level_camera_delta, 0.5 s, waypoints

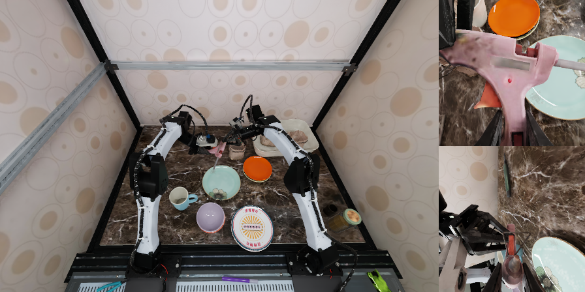R 35 614 536, -88 47 -5, 47 88 9, 23. L -45 651 503, 70 71 0, -18 18 -97, 25. Camera 794, 1 77 64, 100 -1 0

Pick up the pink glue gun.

R501501500500501499477 L501499500501501500521
